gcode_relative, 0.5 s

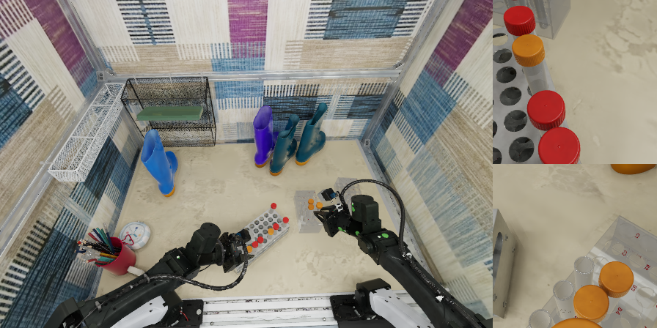R 269 -194 142, 65 49 -58, 60 -80 0, 15. L 155 56 124, 25 -82 -52, -96 -30 0, 42. Camera -107 58 887, 63 -1 -78, -3 -100 -1

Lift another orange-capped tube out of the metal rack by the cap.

T1 G91 G1 X-0.5 Y-0.4 Z-3.2 A0.0 B0.0 C0.0 S9.5
T2 G91 G1 X-1.6 Y0.5 Z-1.7 A0.0 B0.0 C0.0 S42.5
